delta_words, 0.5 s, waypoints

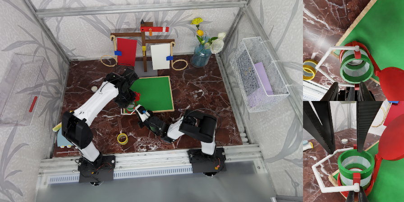R -96 877 382, -70 16 69, 70 -1 71, 8. L -134 820 400, 6 100 6, 71 -9 70, 31. Camera 987, -1 89 45, 100 1 0

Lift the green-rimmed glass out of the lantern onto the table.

R right 0 tipaway 0 close 8 L left 6 down 2 near 1 ccw 1 tipleft 2 open 1
